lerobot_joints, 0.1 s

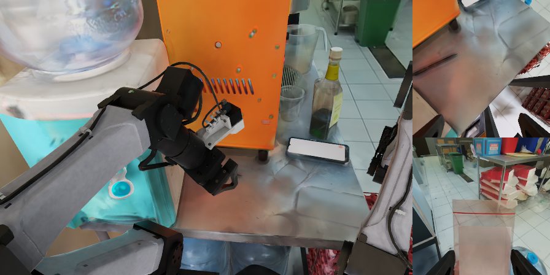R joints -26 122 41 69 6 0, 432 -401 62, 82 -53 -23, -54 -84 1, 66. L joints -18 41 43 -60 15 22, 168 76 163, 40 -39 -83, -70 -72 0, 87. Camera -248 6 565, 78 16 -60, 14 -99 -8
{"right_j1.pos": -26.4, "right_j2.pos": 122.1, "right_j3.pos": 40.6, "right_j4.pos": 68.9, "right_j5.pos": 5.7, "right_j6.pos": 0.1, "right_grip.pos": 72, "left_j1.pos": -18.3, "left_j2.pos": 40.6, "left_j3.pos": 42.6, "left_j4.pos": -59.8, "left_j5.pos": 14.9, "left_j6.pos": 22.2, "left_grip.pos": 94}

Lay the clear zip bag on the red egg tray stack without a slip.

{"right_j1.pos": -26.5, "right_j2.pos": 123.9, "right_j3.pos": 40.5, "right_j4.pos": 76.9, "right_j5.pos": 1.3, "right_j6.pos": -0.6, "right_grip.pos": 69, "left_j1.pos": -18.3, "left_j2.pos": 40.6, "left_j3.pos": 42.6, "left_j4.pos": -59.8, "left_j5.pos": 14.9, "left_j6.pos": 22.2, "left_grip.pos": 95}
